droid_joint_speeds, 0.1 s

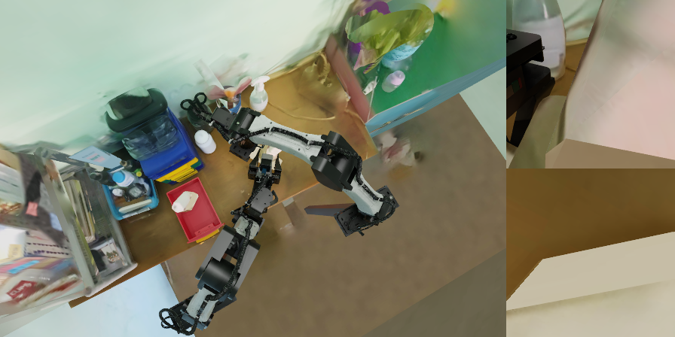R joints 33 136 113 -68 -1 3, 380 -62 16, -2 0 -100, 50 -87 -2, 60. L joints -59 130 51 69 -18 -6, 322 -109 47, 76 -63 -17, -63 -77 4, 55. Camera 189 23 928, 13 -7 -99, -48 -88 0

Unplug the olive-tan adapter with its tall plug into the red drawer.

[0.00, -0.04, -0.06, 0.05, 0.03, 0.01, 0.79, -0.01, 0.17, 0.02, 0.35, -0.02, 0.08, 0.85]
